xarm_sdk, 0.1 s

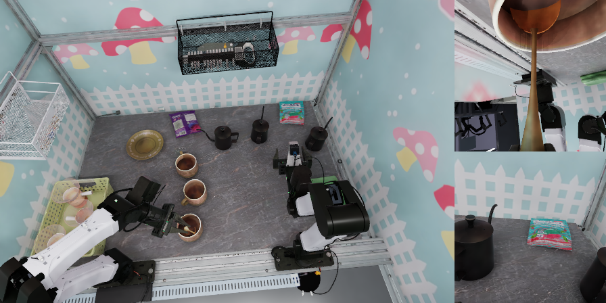R 363 -318 141, 99 -11 -10, -9 -99 15, 94. L 99 83 141, -21 -74 -64, 92 -38 14, 16. Camera -137 -48 933, 55 -3 -84, -8 -100 -2
right.set_servo_cartesian([363.3, -318.1, 141.0, 124.8, -79.8, 49.4])
right.set_gripper_position(850)
left.set_servo_cartesian([99.0, 83.2, 141.2, 167.6, 49.3, 58.3])
left.set_gripper_position(149)

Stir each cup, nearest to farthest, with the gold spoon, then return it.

right.set_servo_cartesian([363.4, -318.0, 141.1, 124.8, -79.8, 49.4])
left.set_servo_cartesian([108.6, 101.7, 138.2, 167.2, 47.7, 58.8])
left.set_gripper_position(0)
